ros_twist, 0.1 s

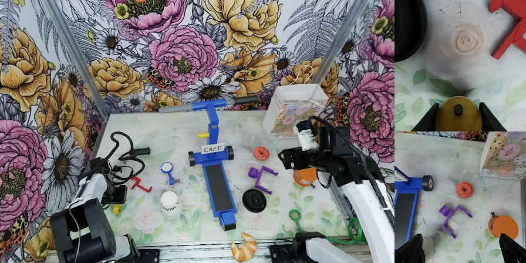R 275 -282 263, 66 12 -74, 18 -98 -1, 94. L 216 392 33, 10 2 -99, 0 -100 -2, 50. Camera -109 72 860, 64 -2 -77, -3 -100 0

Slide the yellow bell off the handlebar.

right_twist: {linear: {x: 0.000, y: 0.000, z: 0.000}, angular: {x: 0.00, y: 0.00, z: 0.00}}
right_gripper: {position: 0.094}
left_twist: {linear: {x: 0.012, y: 0.002, z: 0.006}, angular: {x: 0.02, y: -0.04, z: 0.00}}
left_gripper: {position: 0.038}
